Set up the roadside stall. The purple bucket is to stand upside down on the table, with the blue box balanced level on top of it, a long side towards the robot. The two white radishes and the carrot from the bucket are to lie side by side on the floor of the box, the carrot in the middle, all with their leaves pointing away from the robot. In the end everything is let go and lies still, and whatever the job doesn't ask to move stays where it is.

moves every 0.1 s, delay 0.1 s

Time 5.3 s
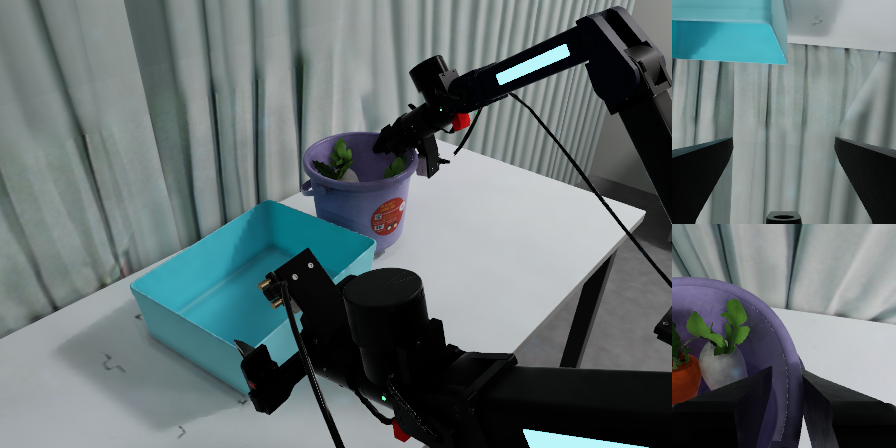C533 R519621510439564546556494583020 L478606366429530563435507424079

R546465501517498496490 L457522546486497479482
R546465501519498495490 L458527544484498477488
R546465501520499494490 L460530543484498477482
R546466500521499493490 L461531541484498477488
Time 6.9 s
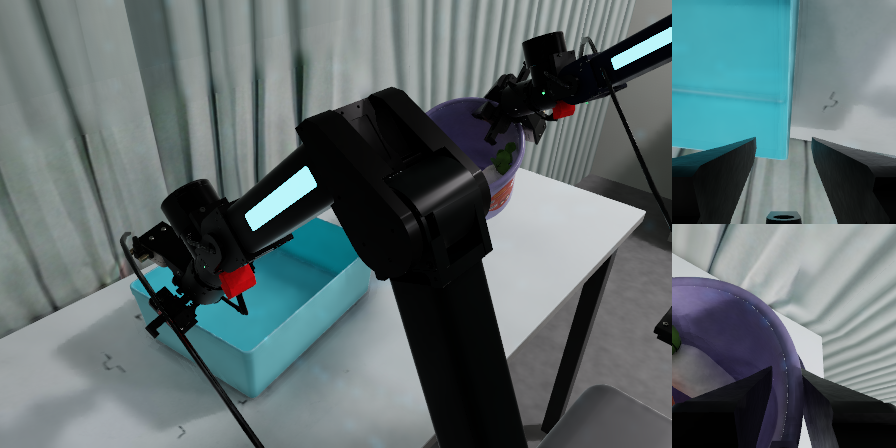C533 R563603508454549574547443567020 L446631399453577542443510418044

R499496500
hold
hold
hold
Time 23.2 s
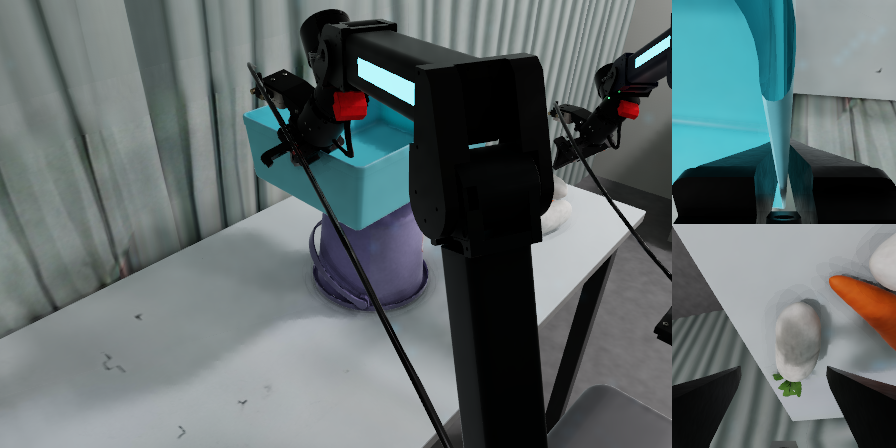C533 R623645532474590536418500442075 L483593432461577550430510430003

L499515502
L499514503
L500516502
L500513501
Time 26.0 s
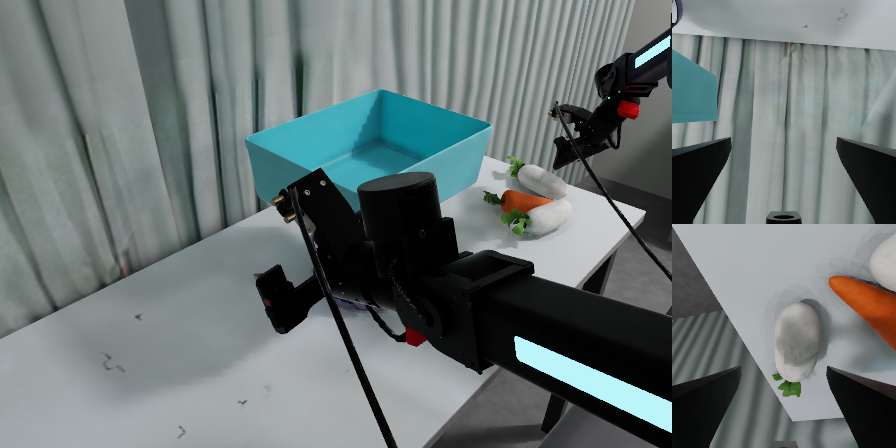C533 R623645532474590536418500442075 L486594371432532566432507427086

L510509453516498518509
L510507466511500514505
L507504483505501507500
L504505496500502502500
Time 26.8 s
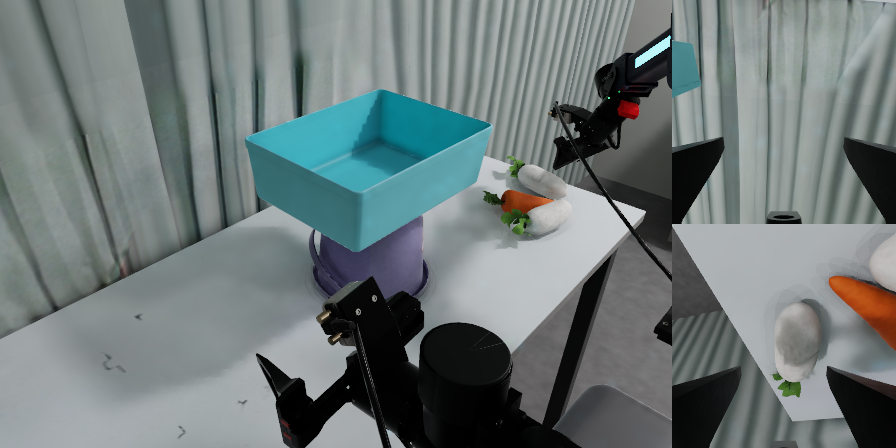C533 R623645532474590536418500442075 L489599353425504566434506425096

hold
hold
hold
hold
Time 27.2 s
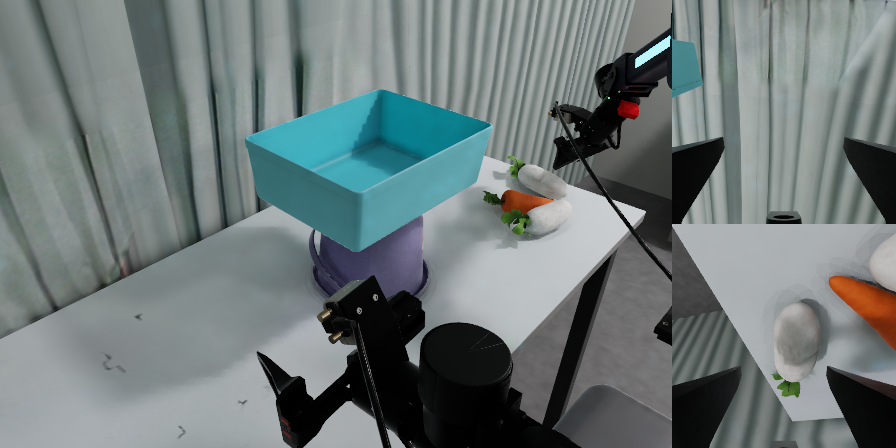C533 R623645532474590536418500442075 L489598353425503566434505425096

hold
hold
hold
hold
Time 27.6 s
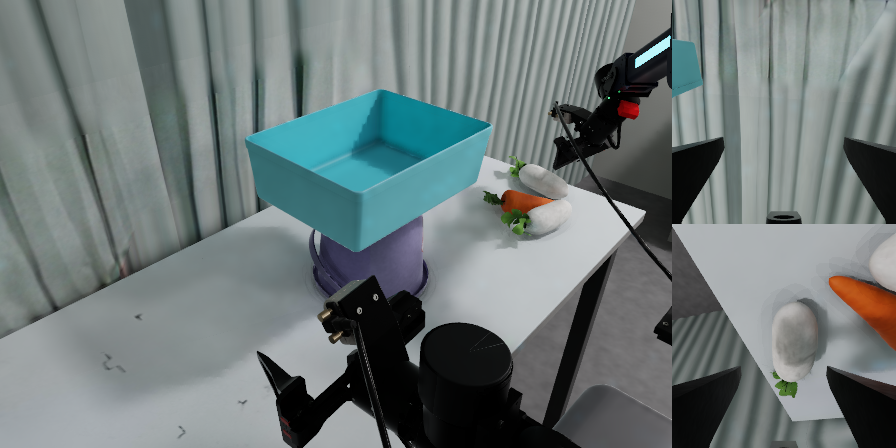C533 R623645532474590536418500442075 L489598353425503567434505425096

hold
R493500505
R486500509
R475503516500500500508
R469507519499501500508
R478520513499502499506
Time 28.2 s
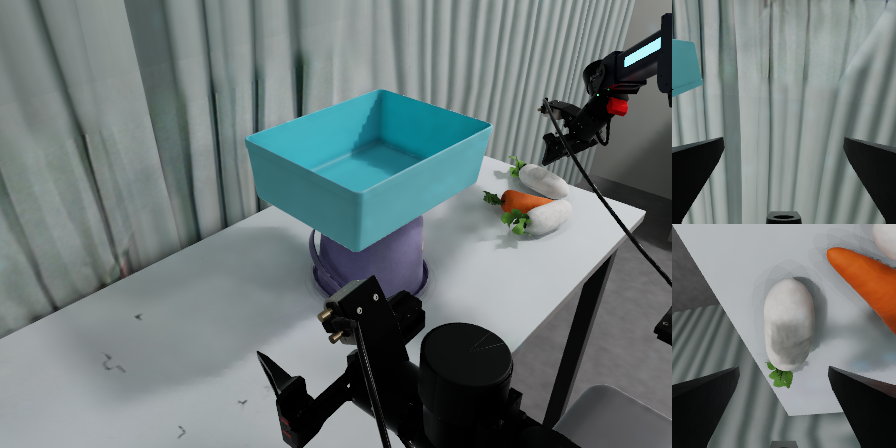C533 R618644536473589537419500441078 L489598353425503567434505425096

R490531505
R500537502
R504536502
R504527502
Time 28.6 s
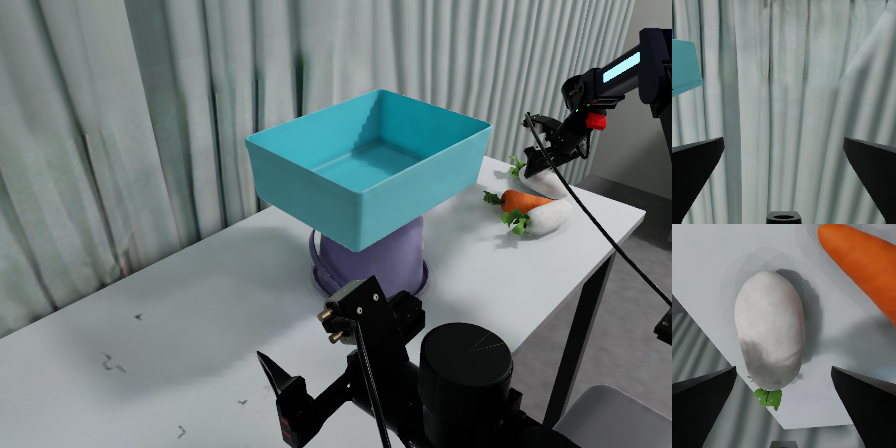C533 R612655539473590536419499442083 L489598353425503567434505425096

R503521502
R502513502
R502510501
R502506501500501499460
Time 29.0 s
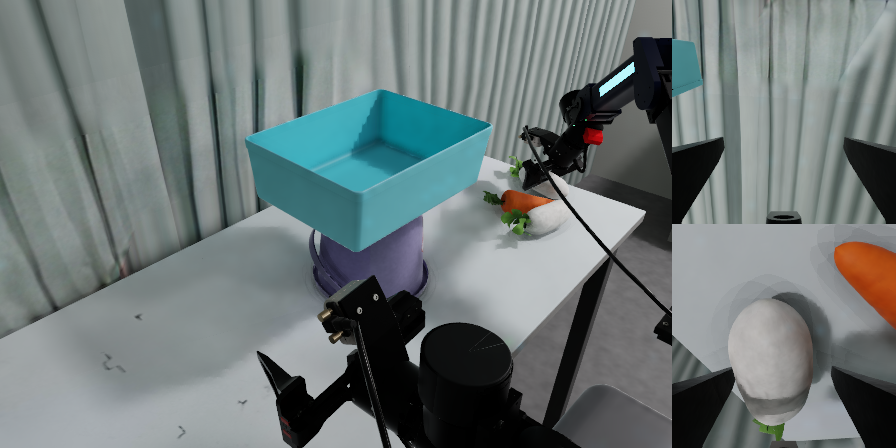C533 R612661539473589536419499442083 L489598353425503567434505425096

R502504501500501499460
R502503501500501499460
R502503500500501499478
R502503500500501499481
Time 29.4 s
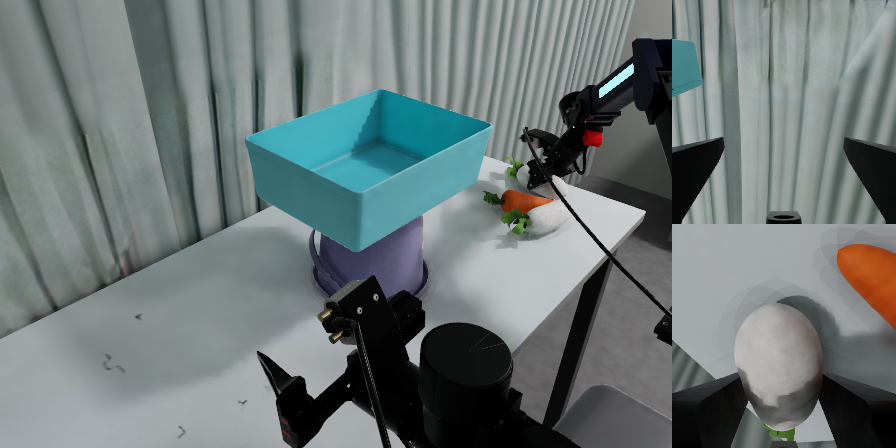C533 R612662539473589536419500442050 L489598353425503567434505425096

R502502500500501499481
R502502500500501499481
R501491500
R501480500
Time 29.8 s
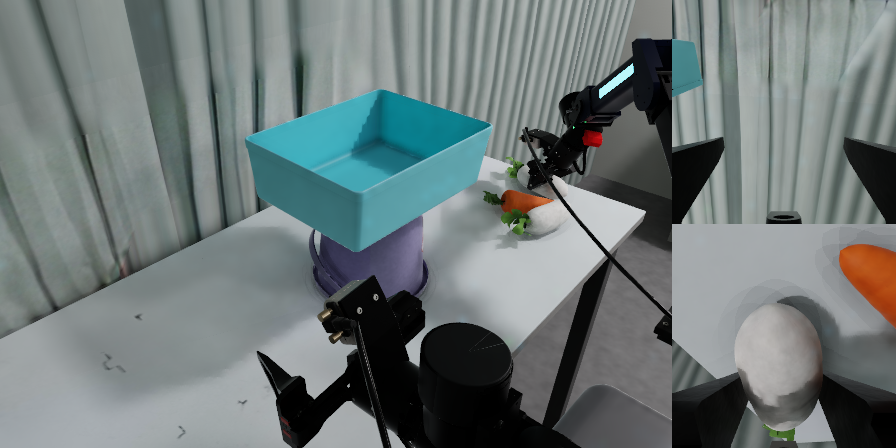C533 R612662539474589537418500442050 L489598353425503567434505425096

R500459499
R498442500
R486436491502498501490
R475441479
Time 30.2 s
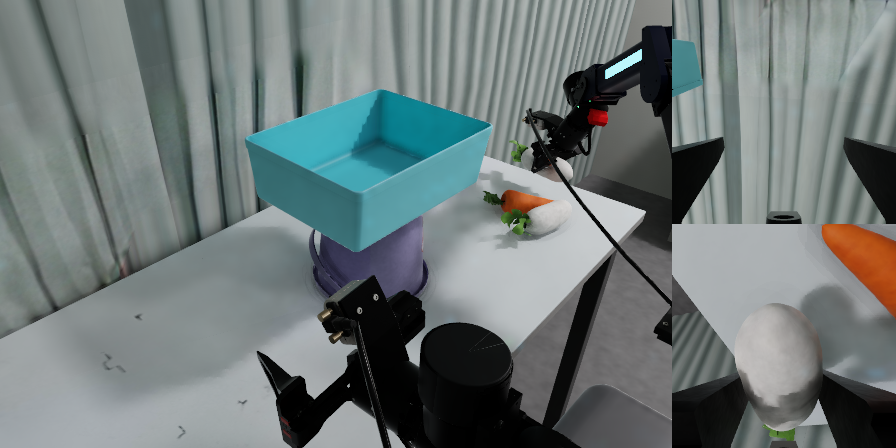C533 R612648539475589537418501443050 L489598353425503567434505425096

R462448468500496502490
R457451464501496502490
R456452463501497502490
R457452464502497501490
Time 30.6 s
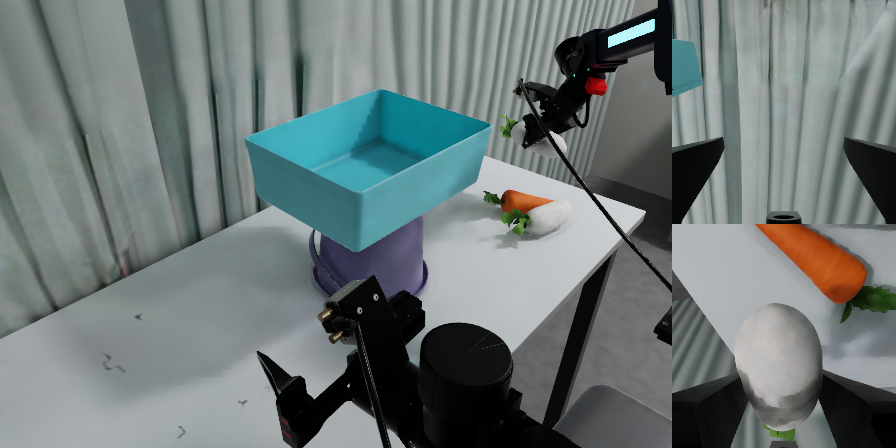C533 R599629527472589537421500439050 L489598353425503567434505425096

R457452463502497501490
R458453462502497502490
R459452462502497502490
R459453463501497502490
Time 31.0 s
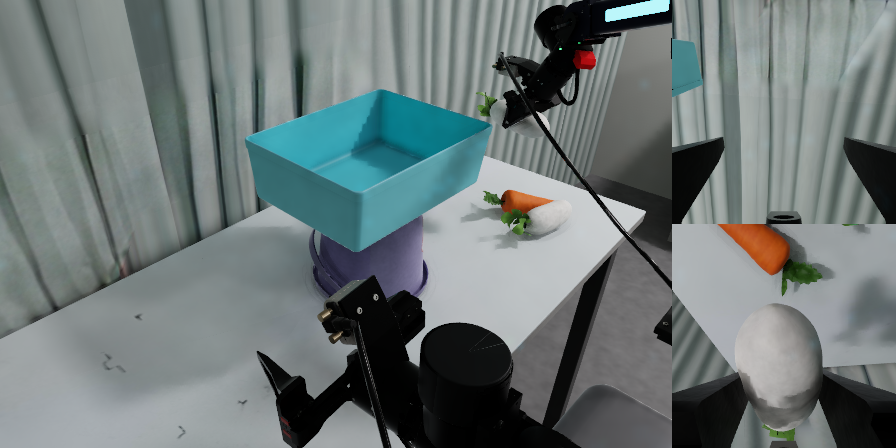C533 R583612514468587538424501435050 L489598353425503567434505425096

R459453462501498501490
R459453462501498501490
R459453461502498502490
R459454461502498502490
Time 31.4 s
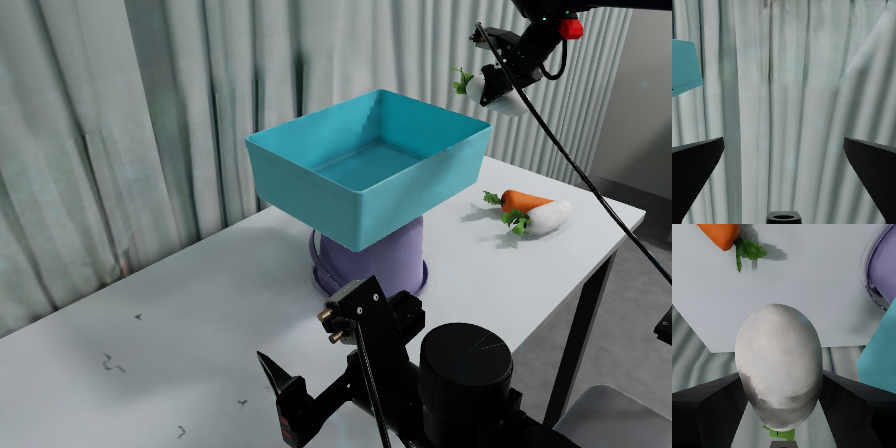C533 R568597502466586538427501432050 L489598353425503567434505425096

R455465460502498502490
R450475458502498502490
R447487457
R446493458502500502490
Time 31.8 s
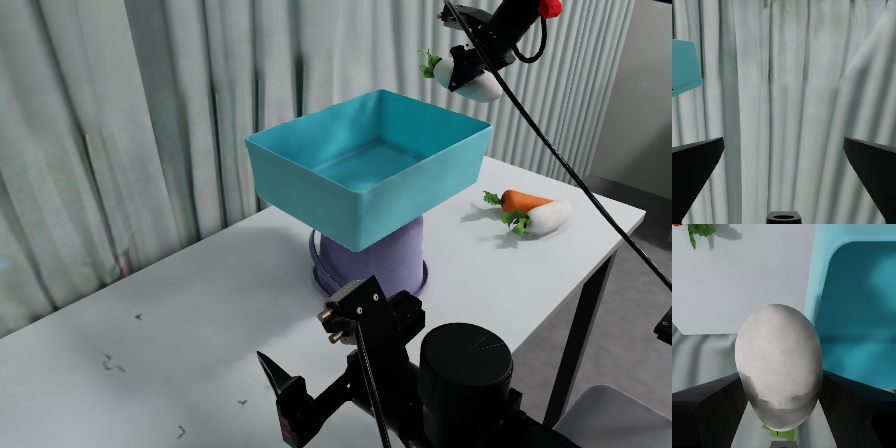C533 R550584486462584538430501428050 L489598353425503567434505425096

R447499459
R447500459501502500490
R448499458
R450500456500502499490
